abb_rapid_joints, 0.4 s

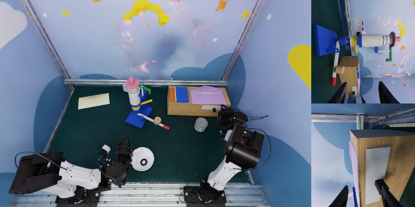R joints -29 102 41 43 -28 81, 435 -471 139, 97 -3 -25, -25 1 -97, 52. L joints -80 83 19 60 -76 -93, 205 73 192, 100 -7 -1, 1 -2 100, 48. Camera -131 -47 880, 63 -2 -77, -1 -100 2
T_ROB_R: MoveAbsJ [-29.5,101.9,41.4,43.4,-28.4,81.4], vmax, fine, tool0;
T_ROB_R: g_MoveTo 51.9;
T_ROB_L: MoveAbsJ [-80.3,82.8,18.9,60.0,-76.2,-93.3], vmax, fine, tool0;
T_ROB_L: g_MoveTo 48.3;

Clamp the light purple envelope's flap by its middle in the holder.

T_ROB_R: MoveAbsJ [-30.2,96.7,46.7,22.7,-25.8,76.4], vmax, fine, tool0;
T_ROB_R: g_MoveTo 76.1;
T_ROB_L: g_MoveTo 48.7;
